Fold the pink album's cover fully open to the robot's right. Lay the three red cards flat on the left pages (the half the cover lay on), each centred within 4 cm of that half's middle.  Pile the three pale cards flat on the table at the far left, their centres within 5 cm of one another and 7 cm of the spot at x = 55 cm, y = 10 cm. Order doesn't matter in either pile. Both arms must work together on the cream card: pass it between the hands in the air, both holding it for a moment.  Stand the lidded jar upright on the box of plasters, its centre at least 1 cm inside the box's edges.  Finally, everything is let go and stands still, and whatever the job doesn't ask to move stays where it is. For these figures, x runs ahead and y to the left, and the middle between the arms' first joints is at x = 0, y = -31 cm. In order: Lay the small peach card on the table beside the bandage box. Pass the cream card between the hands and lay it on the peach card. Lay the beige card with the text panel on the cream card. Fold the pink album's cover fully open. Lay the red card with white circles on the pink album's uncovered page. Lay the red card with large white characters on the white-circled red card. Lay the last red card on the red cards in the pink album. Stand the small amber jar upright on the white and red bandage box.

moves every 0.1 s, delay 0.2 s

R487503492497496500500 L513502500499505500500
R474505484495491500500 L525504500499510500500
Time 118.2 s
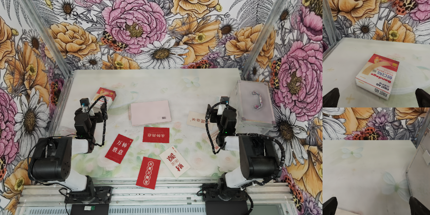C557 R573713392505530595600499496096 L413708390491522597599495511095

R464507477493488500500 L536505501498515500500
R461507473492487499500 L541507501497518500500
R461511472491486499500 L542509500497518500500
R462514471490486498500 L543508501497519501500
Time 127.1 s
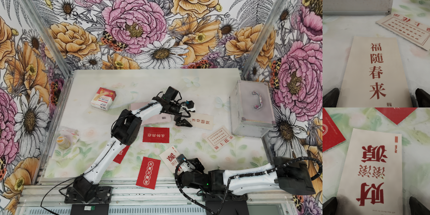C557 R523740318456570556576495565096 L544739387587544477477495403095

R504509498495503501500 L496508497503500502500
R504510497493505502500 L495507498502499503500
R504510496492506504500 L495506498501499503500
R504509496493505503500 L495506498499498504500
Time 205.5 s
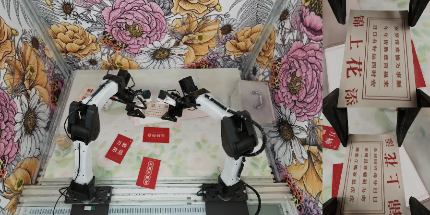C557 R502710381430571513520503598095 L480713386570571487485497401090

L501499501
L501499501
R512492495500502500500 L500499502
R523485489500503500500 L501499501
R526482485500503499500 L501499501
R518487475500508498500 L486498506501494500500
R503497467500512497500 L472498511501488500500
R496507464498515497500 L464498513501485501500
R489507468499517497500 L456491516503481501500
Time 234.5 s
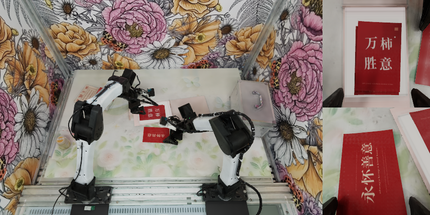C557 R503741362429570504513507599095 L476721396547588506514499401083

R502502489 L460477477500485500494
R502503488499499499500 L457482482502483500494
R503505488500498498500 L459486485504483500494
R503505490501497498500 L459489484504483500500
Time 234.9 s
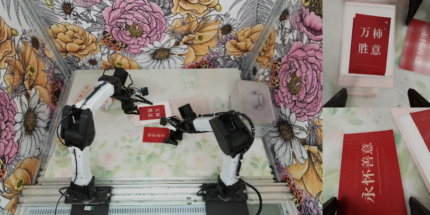C557 R503741362428570505513507599095 L467713389547588508523497403074

R502505493500497498500 L471490493505488500500
R503506494501497498500 L471489494505487501500
R503507494502496498500 L468491492505486501500
R503509494503495498500 L460493484503484502500
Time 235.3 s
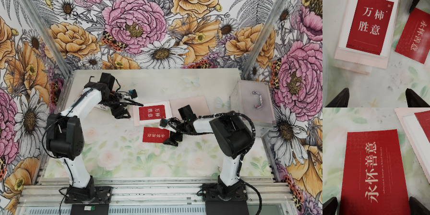C557 R503741361429570505512505599095 L456712383546588514536496407070

R503508494502496498500 L468491491504487502500
R502507495501497498500 L468491492505487502500
R502507495 L466494489504487502500
R502507495 L459496482503485502500
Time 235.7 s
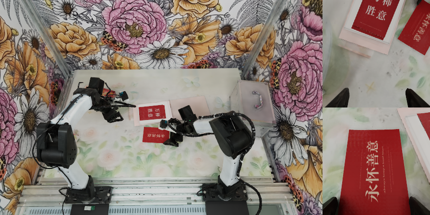C557 R504742360429570505509502600095 L446711379544588520548497412070

R502506495 L468493490504488502500
R502506495 L469493490504488502500
R502506495 L467495487503487502500
R502506496 L460497481502485502500
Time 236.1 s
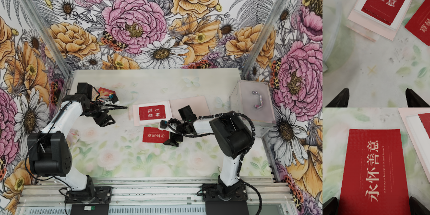C557 R504742360429570505508501600095 L436711374541587526558497419070

R502506496 L468495487503488502500
R502506496 L470495486503488502500
R502506496 L468497483502488502500
R502506496 L462498478501486502500
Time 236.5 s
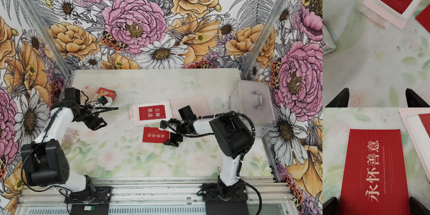C557 R504742360429570505508501600095 L426710370537587532568498427070

R502506496 L470496485501489502500
R502506496 L472497483501490502500
R502506496 L470499480501490502500
R502506497 L463500475500488502500
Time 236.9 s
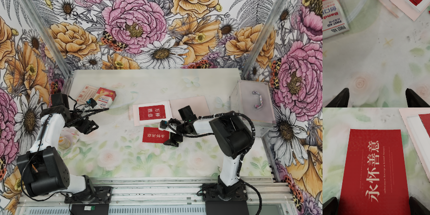C557 R503742360429570505508501600095 L415710365532587538578499437070

R502506497 L473498481501491502500
R502506497 L476498482501492501500
R502506497 L473499479501491501500
R502506497 L466499475501489501500
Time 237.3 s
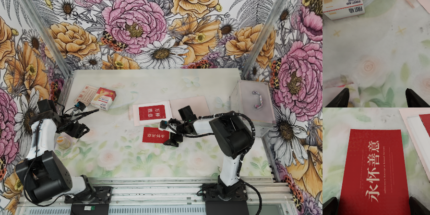C557 R503742360429570505508501600095 L405710360526587542586499448070

R502506497 L475498481501492501500
R502506497 L478498482501493501500
R502506497 L476499481501492500500
R502506497 L468499477501489500500
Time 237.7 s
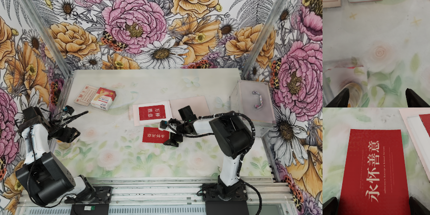C557 R503742360429570505508501600095 L394710354520587545592500460070

R502506497 L477499482501492501500
R502506497 L479500483501493500500
R502506497 L478502484501493500500
R502506497 L474502482500492500500
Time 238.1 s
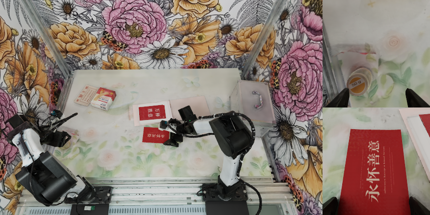C557 R503742360429570505508501600095 L384710349514587547596500471070

R502506497 L477503485500493500500
R502506497 L487507491500496500500
R502506497 L492510496
R502506497 L495512498
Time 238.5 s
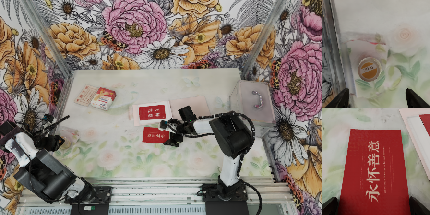C557 R503742360429570505508501600095 L376711344510587548598499480070

R502506497 L497514498
R502506497 L497513498501499501500
R502506497 L496511498
R502506497 L496510498
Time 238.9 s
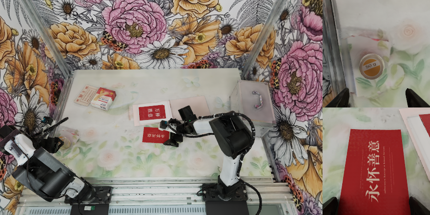C557 R503742360429570505508501600095 L375714343510587547598498482070

R502506497 L496510499
R502506497 L497509499
R502506497 L498507499
R502506497 L498504499
